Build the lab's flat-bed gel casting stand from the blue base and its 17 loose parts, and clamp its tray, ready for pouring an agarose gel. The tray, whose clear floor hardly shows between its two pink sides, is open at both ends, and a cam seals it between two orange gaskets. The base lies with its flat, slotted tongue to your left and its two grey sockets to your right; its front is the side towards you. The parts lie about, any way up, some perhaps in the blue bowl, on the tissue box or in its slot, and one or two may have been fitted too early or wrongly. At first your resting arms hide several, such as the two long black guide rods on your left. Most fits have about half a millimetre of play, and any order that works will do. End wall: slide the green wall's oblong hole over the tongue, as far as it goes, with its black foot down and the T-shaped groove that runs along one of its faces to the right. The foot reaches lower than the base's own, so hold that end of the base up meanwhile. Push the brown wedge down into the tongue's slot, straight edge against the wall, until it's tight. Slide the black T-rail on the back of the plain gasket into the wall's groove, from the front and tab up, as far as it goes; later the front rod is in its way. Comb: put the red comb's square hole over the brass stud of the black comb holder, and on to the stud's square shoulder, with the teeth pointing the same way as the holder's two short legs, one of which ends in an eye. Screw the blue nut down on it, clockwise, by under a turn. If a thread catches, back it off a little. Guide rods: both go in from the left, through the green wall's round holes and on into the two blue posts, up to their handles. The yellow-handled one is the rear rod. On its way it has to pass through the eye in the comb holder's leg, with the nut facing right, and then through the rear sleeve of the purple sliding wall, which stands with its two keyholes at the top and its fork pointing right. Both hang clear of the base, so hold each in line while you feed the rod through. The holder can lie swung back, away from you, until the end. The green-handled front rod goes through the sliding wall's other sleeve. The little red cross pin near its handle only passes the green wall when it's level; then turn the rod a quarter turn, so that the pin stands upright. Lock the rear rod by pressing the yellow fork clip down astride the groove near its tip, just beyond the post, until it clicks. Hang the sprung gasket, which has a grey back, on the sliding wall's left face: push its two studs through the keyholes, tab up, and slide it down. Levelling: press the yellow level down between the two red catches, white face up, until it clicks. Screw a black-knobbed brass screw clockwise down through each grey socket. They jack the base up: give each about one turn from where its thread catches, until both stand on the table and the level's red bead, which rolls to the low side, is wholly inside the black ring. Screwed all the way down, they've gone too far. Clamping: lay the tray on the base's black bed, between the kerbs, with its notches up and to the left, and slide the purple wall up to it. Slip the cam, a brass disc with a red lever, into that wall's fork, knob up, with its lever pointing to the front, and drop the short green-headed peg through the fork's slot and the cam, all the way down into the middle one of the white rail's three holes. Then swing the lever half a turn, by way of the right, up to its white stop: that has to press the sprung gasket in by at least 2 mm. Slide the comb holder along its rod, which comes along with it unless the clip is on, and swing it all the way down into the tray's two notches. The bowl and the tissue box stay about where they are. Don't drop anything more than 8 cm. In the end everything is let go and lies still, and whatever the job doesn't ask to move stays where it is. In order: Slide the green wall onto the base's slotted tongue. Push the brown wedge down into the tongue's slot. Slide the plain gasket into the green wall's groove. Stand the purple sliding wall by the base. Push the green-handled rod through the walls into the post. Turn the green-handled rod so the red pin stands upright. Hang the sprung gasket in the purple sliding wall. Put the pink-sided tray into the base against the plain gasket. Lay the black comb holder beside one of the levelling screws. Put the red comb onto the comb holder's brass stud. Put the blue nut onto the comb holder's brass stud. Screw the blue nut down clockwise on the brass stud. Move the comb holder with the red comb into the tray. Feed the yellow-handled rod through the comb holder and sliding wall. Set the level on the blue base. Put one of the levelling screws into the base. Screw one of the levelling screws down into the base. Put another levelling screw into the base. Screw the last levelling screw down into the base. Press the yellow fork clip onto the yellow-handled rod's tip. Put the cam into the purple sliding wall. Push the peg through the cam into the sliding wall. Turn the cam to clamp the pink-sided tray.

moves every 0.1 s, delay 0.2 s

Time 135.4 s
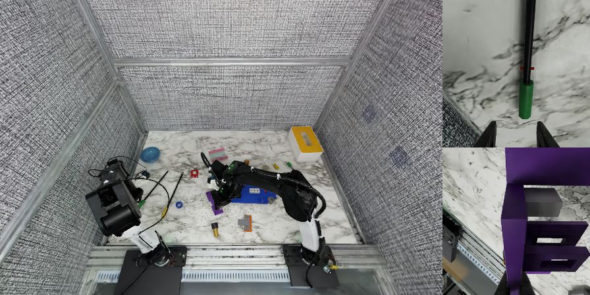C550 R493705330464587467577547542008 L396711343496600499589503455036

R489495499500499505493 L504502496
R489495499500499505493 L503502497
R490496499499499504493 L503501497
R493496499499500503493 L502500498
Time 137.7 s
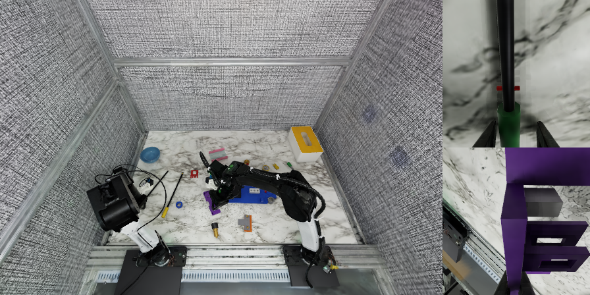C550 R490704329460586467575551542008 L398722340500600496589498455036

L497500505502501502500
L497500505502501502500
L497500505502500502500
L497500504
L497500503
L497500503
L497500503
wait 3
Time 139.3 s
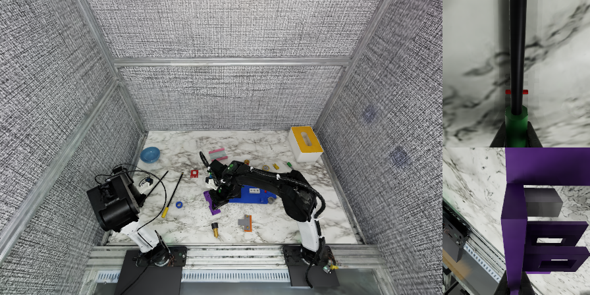C550 R490701330461586467576550542008 L397722341497600498589501455015

R553452519508515471493 L518463498496517498486
R565463524512519466493 L527453506498528499490
R565499522511518468493 L540456515500541500490
R557522519509516473493 L549465517500549500490
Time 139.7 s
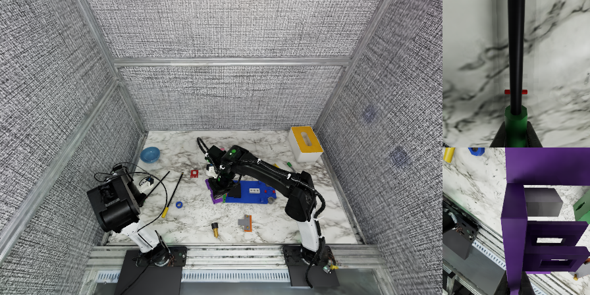C550 R496681336472594481586534538008 L400716342498600496583499445015

R541531507504509482493 L556478513500552500490
R525523500501504491493 L558485511500552500490
R511505501502502499493 L559492508501548501490
R506494503503502502493 L561499504501545501490
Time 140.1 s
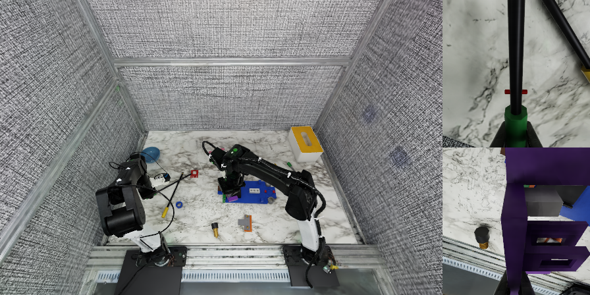C550 R509691338494598484595510530008 L417709349495600499545501411015

R506490503503502502493 L556507498501535500490
R508490502503502501493 L549510498502526500490
R509491501 L533508497502515500490
R509492500 L522505496501507499490
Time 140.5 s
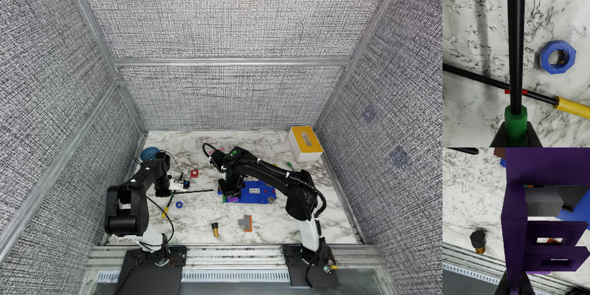C550 R508692339493599485595512530008 L436712349494600500504500400015

R508493501 L510501498
R505496501 L505499498
R503500501 L504498499
R502502500 L504498498
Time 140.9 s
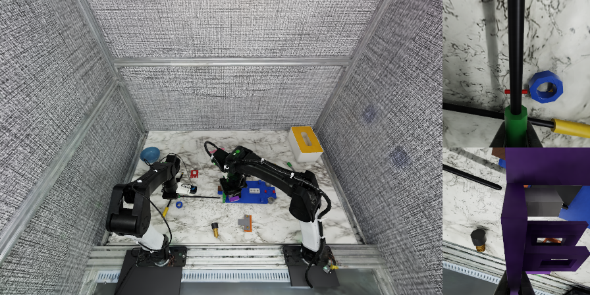C550 R510689339491599487595512529008 L441714349494600501497501400015

R502502499 L503498497
R501502499 L503498497
R501502499 L503498497
L502498497
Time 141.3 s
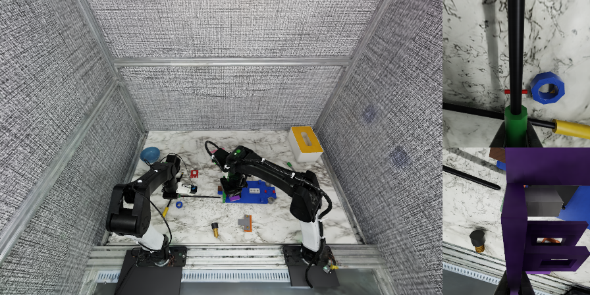C550 R510690339492599488595512529008 L441714349494600501497501400015

L502498498
L501498498
L501498498
L501499498
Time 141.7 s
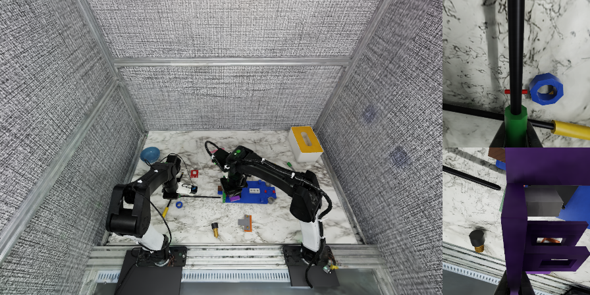C550 R510690339492599488595511529008 L441714349494600501497501400015

hold
hold
hold
hold
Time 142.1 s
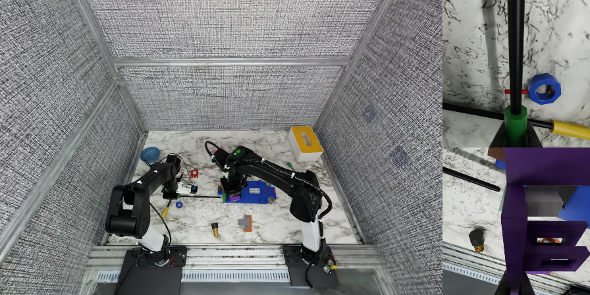C550 R510690339492599487595511529008 L442713348495600501497501400015

hold
L501500499
L502501497501501500490
L502501497
hold
L501499503
L501499504
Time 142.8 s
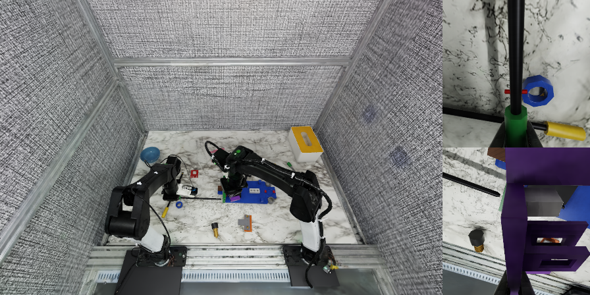C550 R510690339492599487595511529008 L442714346495600500497500400015

L501499504
L501499504
L500499504
L500499503
L500499502
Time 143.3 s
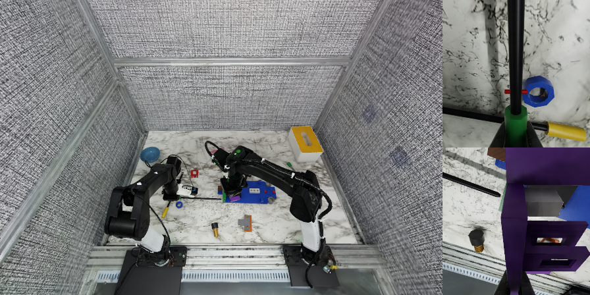C550 R510690339492599487595511529008 L442714347495600501496501400015

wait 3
L500499502
hold
L500499502
L502499502
L504498502500499500490
L505499501
L504500500
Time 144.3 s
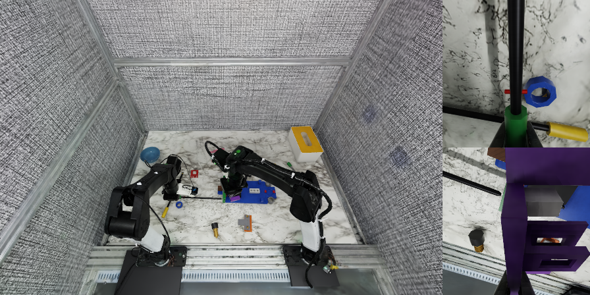C550 R510690339492599487595511529008 L443713348495600502497502400015

L503501499
L503501499
L503501499
L504501499
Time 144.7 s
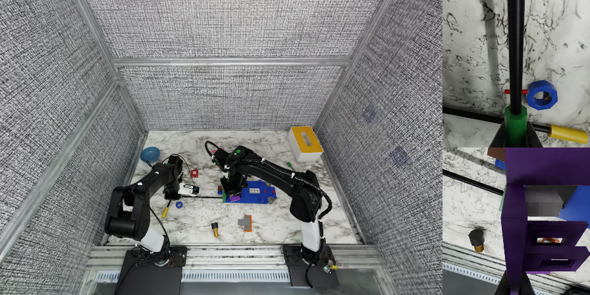C550 R510690339492599487595511529008 L444713348495600502497502400015

L505501499
L505501499
L505501499
L505501499
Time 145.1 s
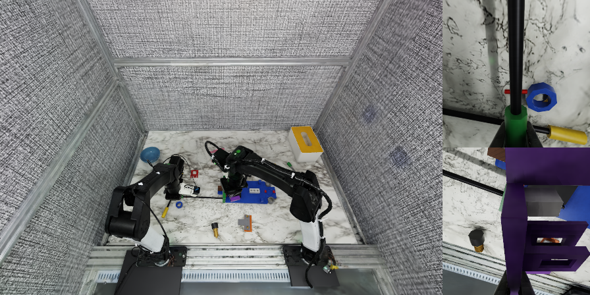C550 R510690339492599487595511529008 L445713348495600503497502400015

L505502499
L504501500
L502501500
L502502500
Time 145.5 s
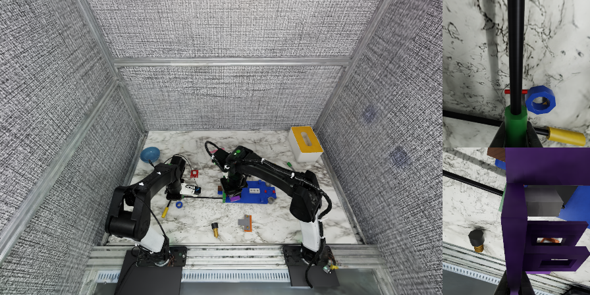C550 R510690339492599487595511529008 L446713348494600503497502400015

L502502500
L502502500
L502501500
L502501500
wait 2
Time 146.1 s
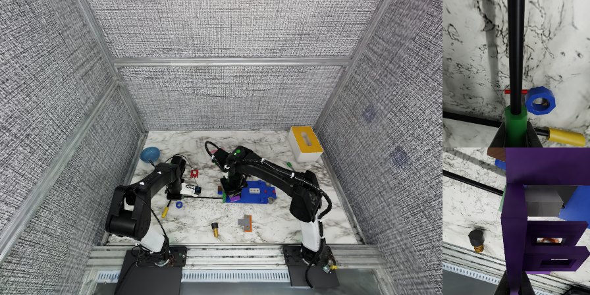C550 R510690339492599487595511529008 L446713348495600502497501400015

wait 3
R509496504498503499493 L513501501501498499490
R519492509496506497493 L526502501501496499490
R536502520495512496493 L537502501501496499490
R547511528494517496493 L541502501502496500490
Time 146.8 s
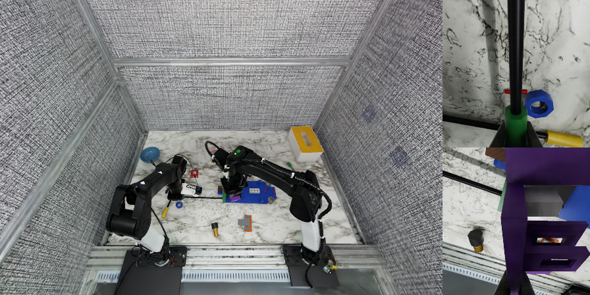C550 R513690340493599486596510526008 L449714347495600501498501400015

R555527527493519497493 L540502501502496500490
R557535523494519498493 L539502501502496500490
R540533515497514501493 L537502502501496500490
R522526511501509503493 L536502502501497500490
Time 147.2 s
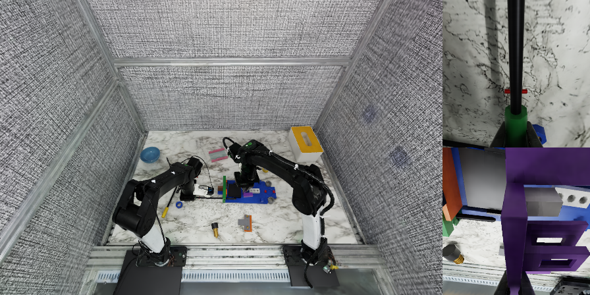C550 R532700348499597476600502503008 L464714347496600501498501400015

R504514506504502505493 L530502502501499500490
R495507501503499504493 L523501502502501500490
R494502501503499504493 L511500502
R494502501502499503493 L504500503
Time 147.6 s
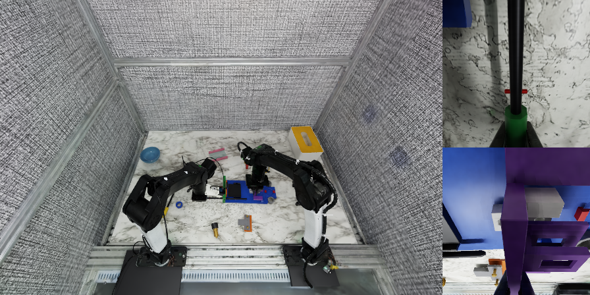C550 R540708349498596474600501495008 L475715346496600501498501400015

R494502501502499503493 L500500503
R494502501502499503493 L499500503
R494502501502499503493 L499500503
R494502501502499503493 L499500503
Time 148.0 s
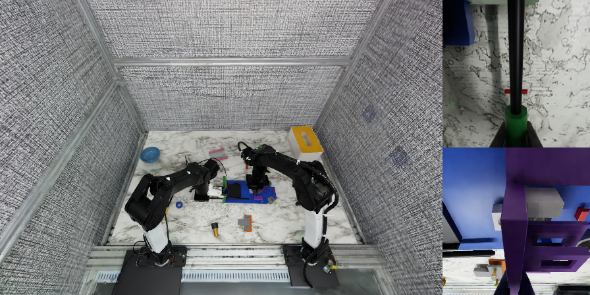C550 R540708349498596474600501495008 L477715346497600501498501400015

R495502500501499503493 L499500503
R495502500 L499500503
R495502500 L499500502
R495502500 L499500502
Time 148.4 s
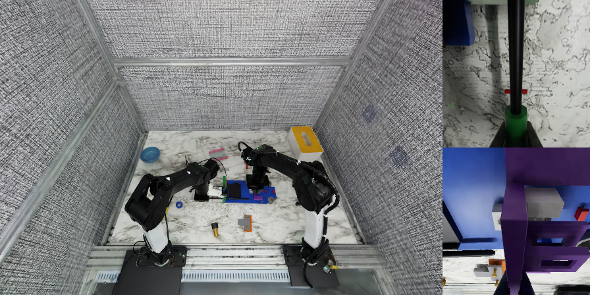C550 R540708349497597475600501495008 L477715346497600501498501400015

R495502500 L498500502
R495502500
R495502500
R495502500
R495502500
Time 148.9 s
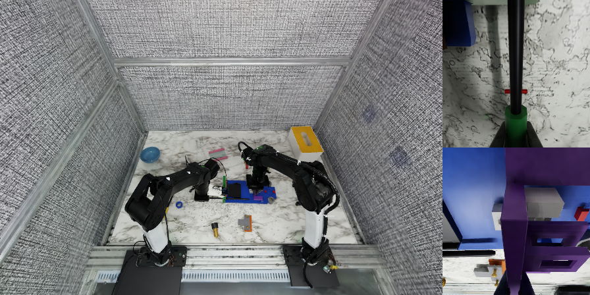C550 R540708349497597475600501495008 L477715347496600502497502400015

R495502500
R492503499499497503493 L500500500
R489505498499496503493 L500500499500499499490
R489505498499496503493
R490505498499497503493
R490506500499497503493
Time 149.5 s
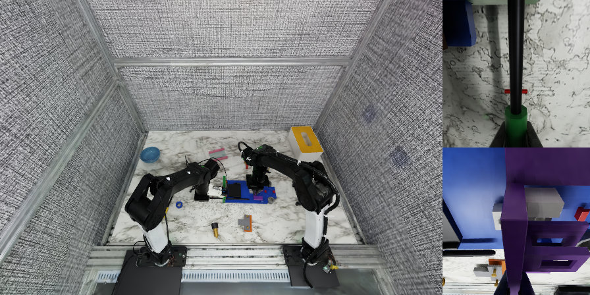C550 R540708349497597475600502496008 L477715347496600502497502400015

R491508501499498503493
R491509501499498503493
R490509500499498503493
R490510500499498503493
R490511500499498503493
R490511500499498503493
R490512501499498503493
R490513500499498503493
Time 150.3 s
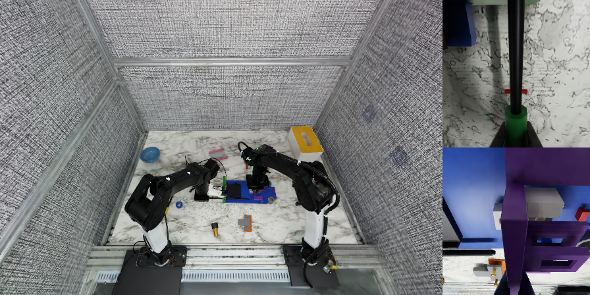C550 R540708349497597474600502496008 L477715347497600502497502400015

R490513500499498503493
R490514499499498503493
R489514498499498503493
R489514498499498503493
R489514499499498503493
R489514498499498503493
R489514498499498503493
R489514499499498503493
R489514499499498503493
R489514499499498503493
R489514498499498503493
R489514499499498503493
R489514499499498503493
R489514499499498503493
R489514499499498503493
R489514499499498503493
R494507498499499501493
R498501498498499500493
R499496498
R499491498499500500493
R494492500499499502493
R490492500499498503493
R490492500499498503493
R493493500
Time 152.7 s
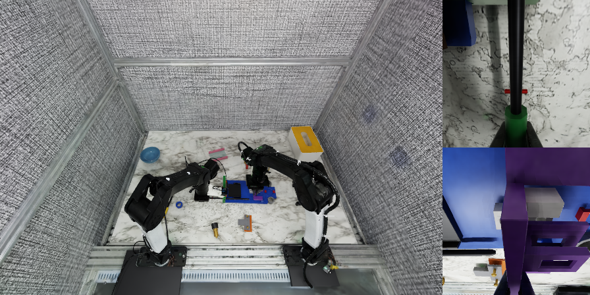C550 R539707349496597474600503496008 L477715347497600502497502400015

R495494500
R497494500
R497494500
R497494500
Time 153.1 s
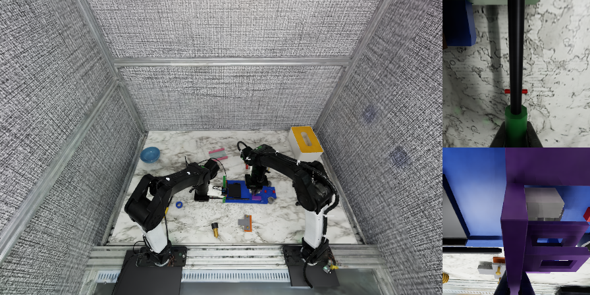C550 R538707349495596474600504496008 L477715347497600502497502400015

R498494500
R500496498
R501498497
R502500498
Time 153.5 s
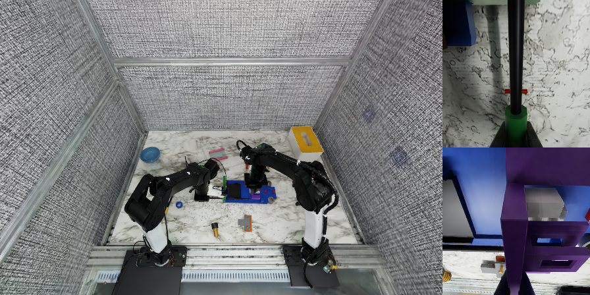C550 R537706350494597475600505498008 L477715347497600502497502400015

R501500499
hold
hold
hold
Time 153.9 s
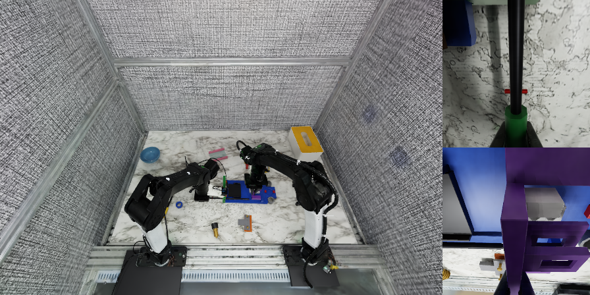C550 R538706349495596473600504498008 L477715347497600502497502400015

R500507500
R500513500 L499500500
R500513500
R500511500
R500509501
R501509503
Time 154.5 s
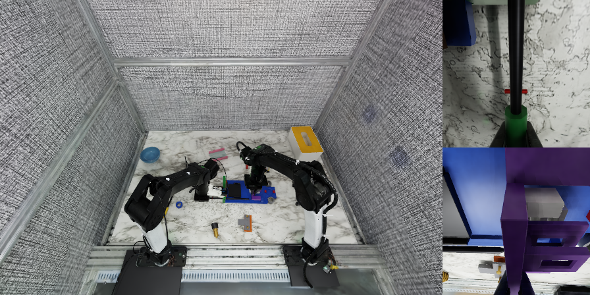C550 R538708349495596473600504498008 L477715346497600503497502400015

R501509501
R501509500
R501508499
R501507500
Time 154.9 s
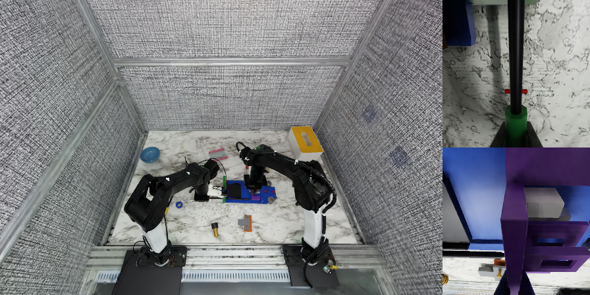C550 R537709349495596473600504498008 L477715346497600503497503400015

R501507500
R501507500
R501508499
R501508499
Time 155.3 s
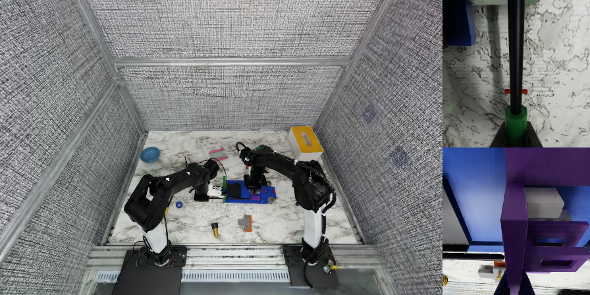C550 R537709349495596474600505498008 L477715346497600503497503400015

R501508498
R501508497
R501508497
R501508497
R501508497
R501508497
R501507497
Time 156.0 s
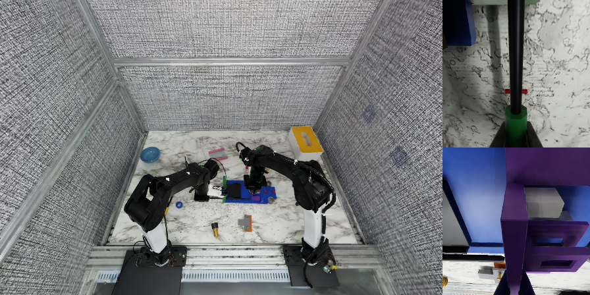C550 R537709350495596474600505498008 L477715346497600503497503400015

R501507497
R501507497
R501507497
R501507497
R501507497
R501508497
R501507497
R501507497
R500502498
R499497499
R501498497
R502499497499501498493
R502499497
R502499497
R502499497
R502499497
R502499498
R502499499
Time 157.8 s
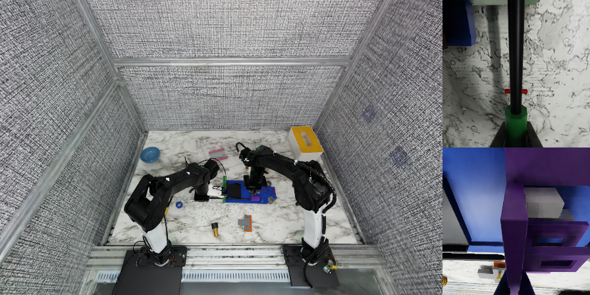C550 R537709349495596473600504498008 L477715346497600503497503400015

R502501501
R502502503
R501503503
R501503502
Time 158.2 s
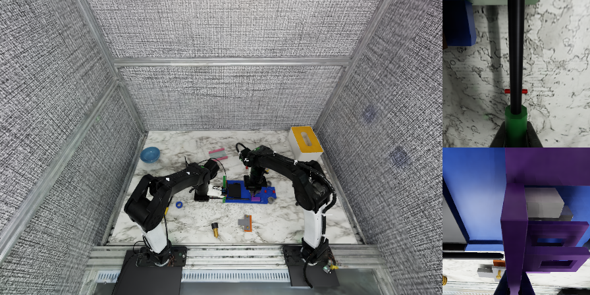C550 R537709348496596473600504497008 L477715346497600503497503400015

R500504502
R500504503
R500505503
R500506503
R500506503
R500507502
R500507502
R500508501
R500508501
R500508501
R500508501
R500508501
R500508501
R500508501
R500508501
R500508501
R500508501
R500508501
R500508501
R500508501
R500508501
R500504500
R500500499
R501500501
R502500503
R502500503
R502500503
R502500503
R502500503
R501500502
R500500502
R500500502
R500499502
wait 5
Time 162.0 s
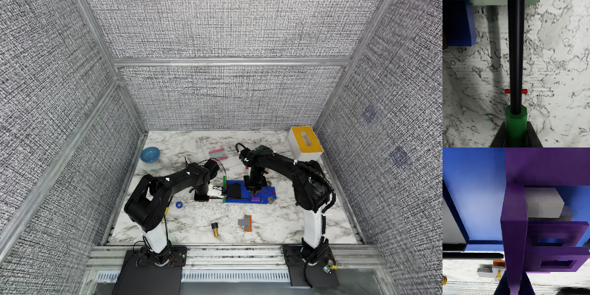C550 R538709348496596472600503498008 L477715346497600503497503400015

hold
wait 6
R499497499
R499497499
R499497499
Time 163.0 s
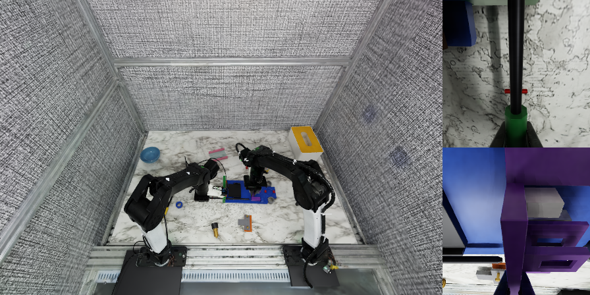C550 R538710349497596473600503498008 L477715346497600503497503400015

R499497499
R499497499
R499497499
R499497499
R500497500
R500497500
R500498500
R500498500
R500498500
R500498500
R500498500
R500498500
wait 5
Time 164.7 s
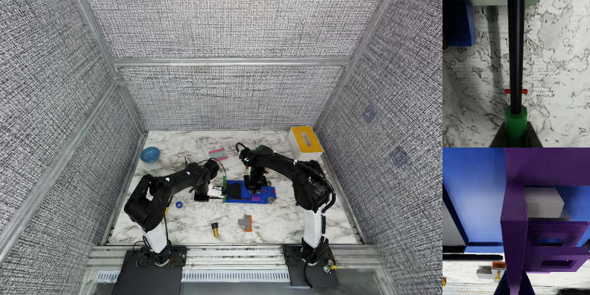C550 R538709349496596473600503498008 L477715346497600503497503400015

R500501500 L501500500
R500503500 L502501499
R500503499 L502500500
R500503500
R500502500
R501502501
R500502501
R500503500
R499504500
R499505500
R499505501
R499506501
R499507500
R499507500
R499508499
R499508499
R499508499
R499508499
R499508499
R499507499
R499505499
R500503500
R500502500
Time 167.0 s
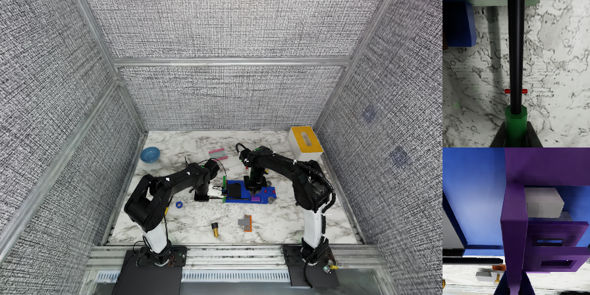C550 R538711349496596473600504498008 L477715346497600503498503400015

R500502500
R500502500
R500502500
R500502500
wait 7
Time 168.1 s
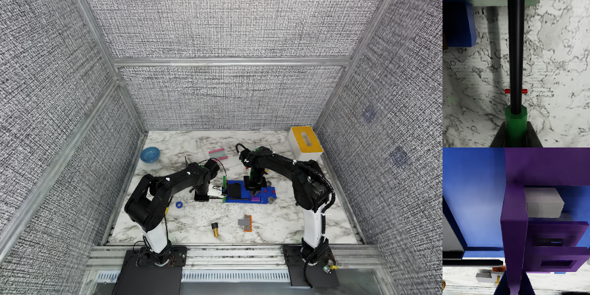C550 R538711349496596473600503497008 L477715346497600502498502400015

hold
R501501499 L502501500
R501502500 L505501500
L504500500
L502500500
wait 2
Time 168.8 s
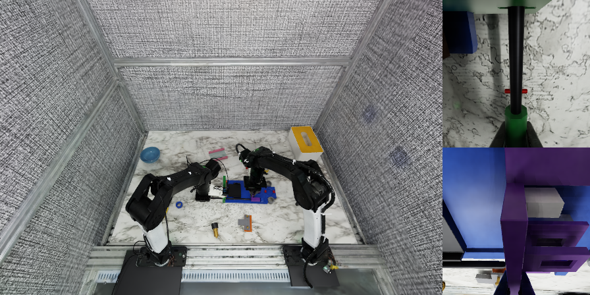C550 R538712349496596473600503497008 L478715346497600502497502400015

L504500500
L509500500
L509500499
L506501499
L504501500
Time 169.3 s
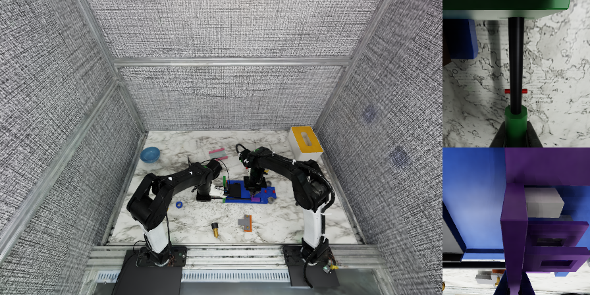C550 R538712349496596473600503497008 L480715346496600502497502400015

L505501500
L506500500
L507500500
L507500500
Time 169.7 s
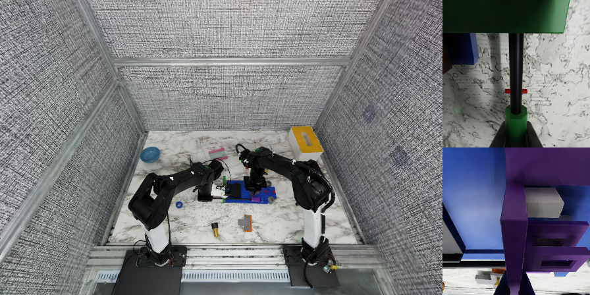C550 R538712349496596473600503497008 L480715346496600502498502400015

L508500500
L508501500
L507502500
L506502500
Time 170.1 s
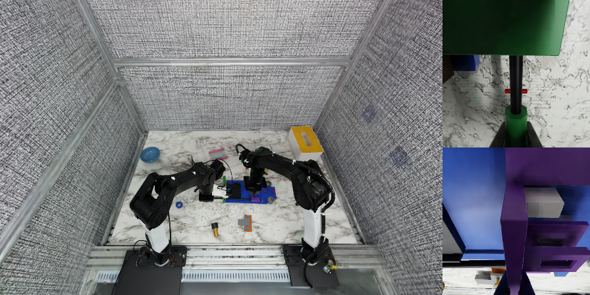C550 R538712349496596473600503497008 L482715346495600502498502400015

L506501500
L505501500
L505501500
L503501500
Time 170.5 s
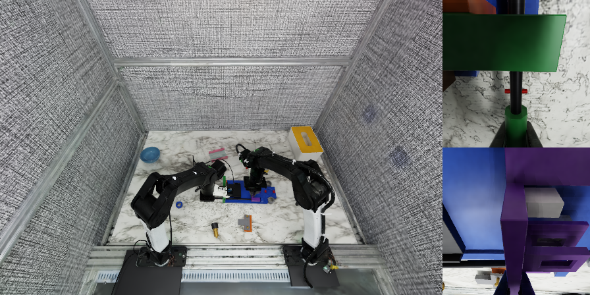C550 R538712349496596473600503497008 L483715346495600502498502400015

L503501500
L503501500
L503501500
L503501500
L503501500
L503501500
L502501500
L502501500
L502501500
L502501500
L502501500
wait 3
R500499498497500500493 L500501501499501498490
R500499497495500500493 L498501502497501498490
R499500499495499500493 L498501502498501498490
R497500501495499500493
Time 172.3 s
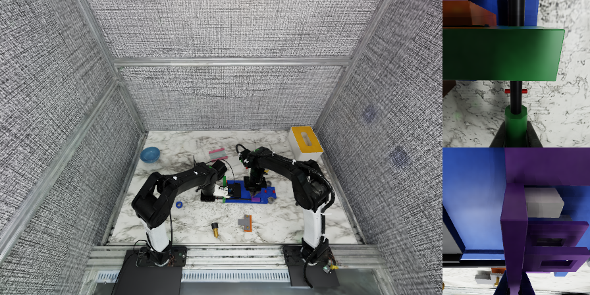C550 R538712349497596472600503498008 L483715346496600502497502400015

R497500501496500501493
R497500501
R497501501499500501514
R497501501499500501514
